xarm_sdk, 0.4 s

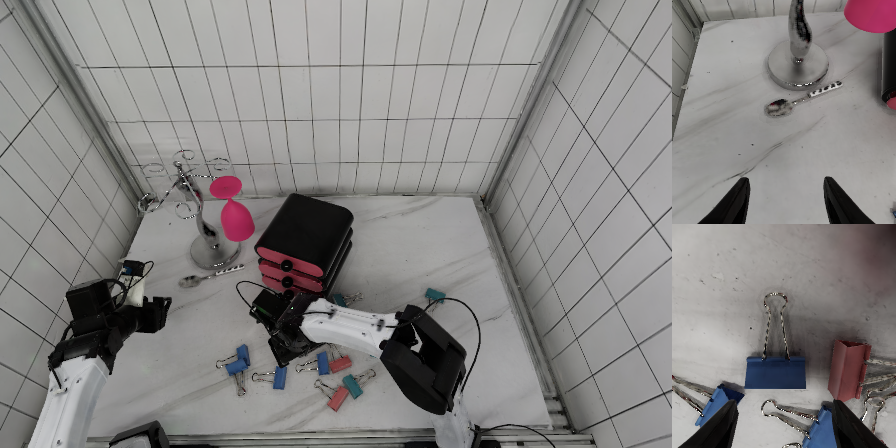R 226 31 46, 17 9 -98, 49 -87 0, 68. L 294 347 155, 75 -7 -65, -9 -100 1, 55. Camera -115 -57 901, 65 -1 -76, -1 -100 0
right.set_servo_cartesian([226.2, 30.9, 45.8, 179.8, -11.2, 29.1])
right.set_gripper_position(628)
left.set_servo_cartesian([294.4, 347.0, 155.1, 179.5, -49.1, -4.7])
left.set_gripper_position(514)

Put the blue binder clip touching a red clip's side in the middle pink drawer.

right.set_servo_cartesian([228.2, 35.6, 52.9, 179.7, -12.6, 30.1])
right.set_gripper_position(631)
left.set_servo_cartesian([294.3, 346.7, 154.9, 179.6, -49.1, -4.8])
left.set_gripper_position(524)
